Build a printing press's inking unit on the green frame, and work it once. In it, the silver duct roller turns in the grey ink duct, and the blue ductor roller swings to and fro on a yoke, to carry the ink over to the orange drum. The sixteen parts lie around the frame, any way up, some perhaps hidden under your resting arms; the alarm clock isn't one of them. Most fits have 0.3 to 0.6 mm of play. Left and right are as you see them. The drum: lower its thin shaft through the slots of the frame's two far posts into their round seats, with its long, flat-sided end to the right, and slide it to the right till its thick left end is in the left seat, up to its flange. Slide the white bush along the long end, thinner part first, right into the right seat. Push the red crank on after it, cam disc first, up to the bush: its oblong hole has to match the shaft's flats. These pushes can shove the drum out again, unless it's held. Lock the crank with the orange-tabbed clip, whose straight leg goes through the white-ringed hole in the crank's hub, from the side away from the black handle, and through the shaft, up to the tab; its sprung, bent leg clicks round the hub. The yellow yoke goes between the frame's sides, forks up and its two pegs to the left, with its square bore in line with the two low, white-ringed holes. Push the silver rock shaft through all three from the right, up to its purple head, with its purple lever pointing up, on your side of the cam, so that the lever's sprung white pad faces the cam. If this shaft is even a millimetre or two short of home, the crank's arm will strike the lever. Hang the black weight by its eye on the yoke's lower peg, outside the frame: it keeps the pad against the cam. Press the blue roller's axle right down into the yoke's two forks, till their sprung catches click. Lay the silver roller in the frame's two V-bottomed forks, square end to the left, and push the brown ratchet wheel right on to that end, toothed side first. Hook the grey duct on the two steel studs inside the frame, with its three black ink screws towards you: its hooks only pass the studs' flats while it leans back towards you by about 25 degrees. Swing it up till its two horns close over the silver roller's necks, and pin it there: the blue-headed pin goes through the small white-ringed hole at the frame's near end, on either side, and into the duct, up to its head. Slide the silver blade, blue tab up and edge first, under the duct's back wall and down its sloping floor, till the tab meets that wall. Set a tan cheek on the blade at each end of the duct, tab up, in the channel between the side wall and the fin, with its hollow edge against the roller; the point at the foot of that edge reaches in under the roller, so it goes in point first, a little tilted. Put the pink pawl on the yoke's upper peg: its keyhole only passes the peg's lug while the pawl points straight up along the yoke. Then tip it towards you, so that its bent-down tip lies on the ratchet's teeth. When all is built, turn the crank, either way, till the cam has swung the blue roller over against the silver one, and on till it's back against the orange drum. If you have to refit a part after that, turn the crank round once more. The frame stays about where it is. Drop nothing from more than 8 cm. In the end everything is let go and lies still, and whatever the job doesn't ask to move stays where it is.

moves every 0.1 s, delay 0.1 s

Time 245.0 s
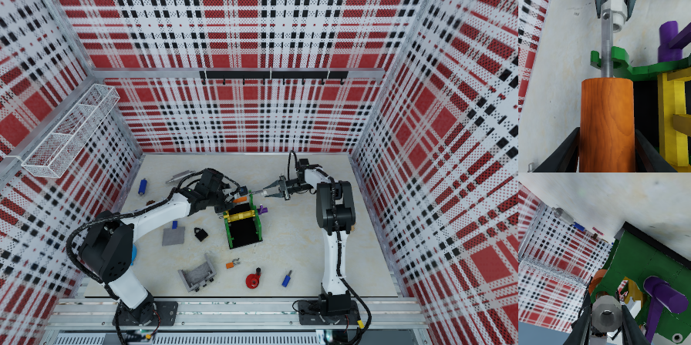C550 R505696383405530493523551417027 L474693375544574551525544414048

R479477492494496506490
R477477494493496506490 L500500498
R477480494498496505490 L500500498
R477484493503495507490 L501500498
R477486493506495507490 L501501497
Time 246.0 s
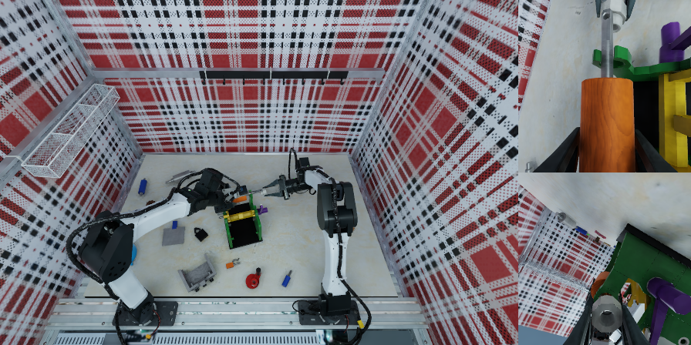C550 R504696384405532496521552417027 L473693376544574551527544414048

R471495482494493503490 L501500498
R471495482492493503490 L501500498
R469492482492492503490 L501500497
R468489481491492504490 L501500498
R500500500500500500490 L502500498
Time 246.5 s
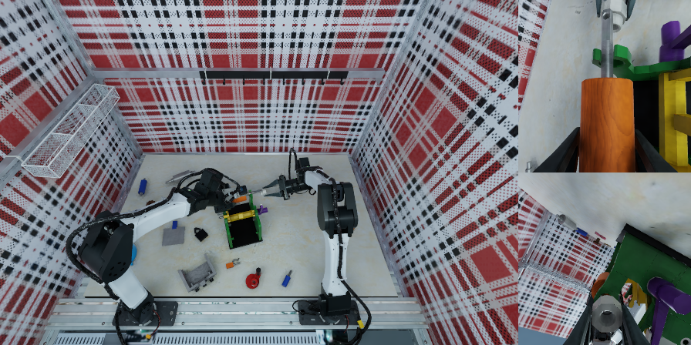C550 R504696384406534496521548415027 L473693376544574551526544414048

R500500500500500500490 L502500498
R498500499 L502500498
R497500498 L502500498
R494498497501498502490 L502500498
R492496496501497503490 L502500498
R491496495501496503490 L502500498
R489494494502495504490 L502500498
R486493493502495505490 L502500498
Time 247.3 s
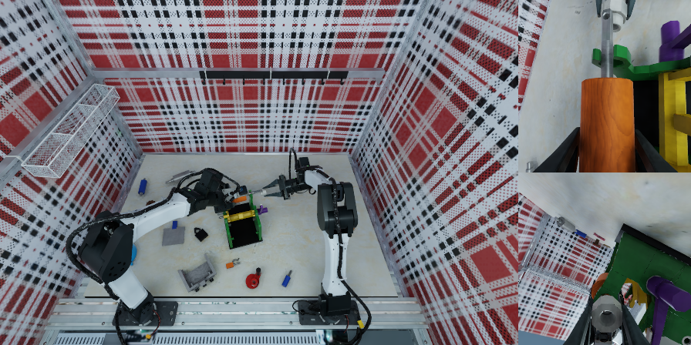C550 R504696384406534496521547414027 L473693375544574551526544414048

R485492493502494506490 L501500498
R482490492502494507490 L501500498
R480489491502493508490 L501500498
R479488491502492509490 L501500498
R477487489502492509490 L501500498
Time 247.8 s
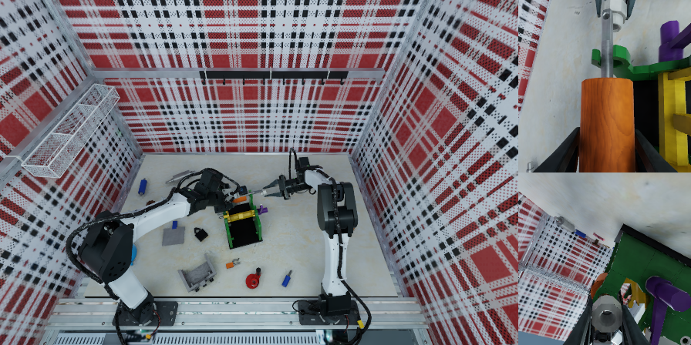C550 R505696384406535496521548415027 L473693375544574551526544414048

R500500500500500500490 L501500498
L501500498
L501500498
R498499499 L501500498
R496495497500494506490 L501500498
R495490495500489511490 L501500498
R495492494499489510490
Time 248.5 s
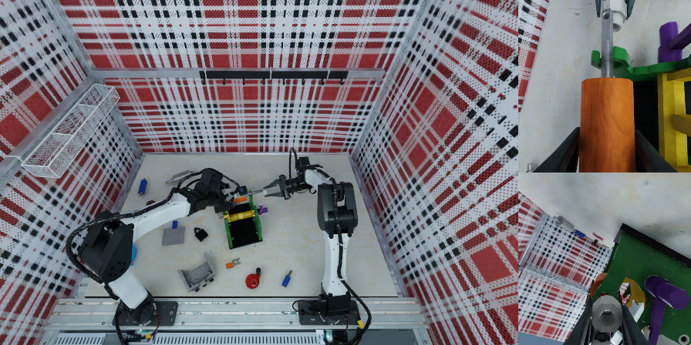C550 R505695384407536493525548416027 L474693375544574551525544414048

R495495490497492510490
R495491486495496510490
R493485488494498511490
R492481493495499513490
R492477496497499515490
